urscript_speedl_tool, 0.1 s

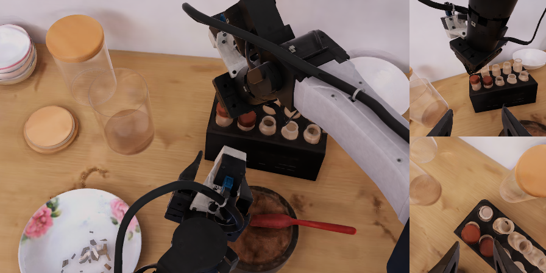R 48 634 428, -24 87 43, 87 0 48, 38. L 20 595 281, 23 19 95, 94 20 -27, 54. Camera 799, 0 88 48, 100 0 0

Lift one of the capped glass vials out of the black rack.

speedl(in_tool([-0.002, -0.008, 0.015, 0.00, 0.00, 0.00]), a=5) # right
rq_move(152) # right
speedl(in_tool([0.000, 0.027, 0.007, -0.04, 0.10, 0.04]), a=5) # left
rq_move(106) # left
